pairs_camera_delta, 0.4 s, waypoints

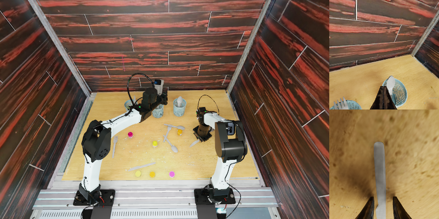R 228 194 948, 2 65 76, 56 63 -55, 27. L 8 -105 897, 50 -51 70, 86 21 -47, 0. Camera 881, -1 -62 -78

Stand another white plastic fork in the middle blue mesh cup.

R: position x=-3 y=-2 z=+2 rotation rx=+1.1 ry=-0.1 rz=+1.0 grip=+1 | L: position x=-50 y=+43 z=+1 rotation rx=-10.7 ry=-4.7 rz=+0.9 grip=+32
